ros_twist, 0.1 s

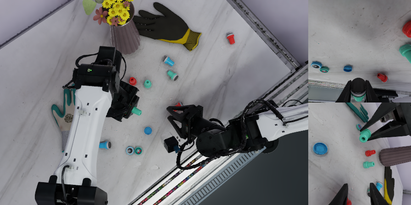R 188 -101 83, 81 33 -49, 58 -34 74, 36. L 276 -14 83, -27 -15 -95, 40 -91 3, 24. Camera 151 -5 773, 14 -11 -98, -61 -79 0

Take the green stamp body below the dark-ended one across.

right_twist: {linear: {x: -0.012, y: 0.124, z: -0.021}, angular: {x: -0.98, y: -0.76, z: 0.45}}
right_gripper: {position: 0.037}
left_twist: {linear: {x: -0.004, y: 0.000, z: -0.001}, angular: {x: -0.02, y: 0.02, z: 0.01}}
left_gripper: {position: 0.013}
